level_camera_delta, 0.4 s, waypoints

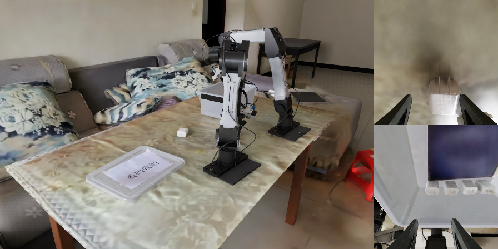R 230 390 1420, 14 99 -11, 60 0 80, 51. L 206 522 1169, 0 100 4, 35 4 -94, 71. Camera 553, 0 39 92, 100 0 0

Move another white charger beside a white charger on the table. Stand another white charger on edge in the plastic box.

R500500500500500500499 L497523481490501501501
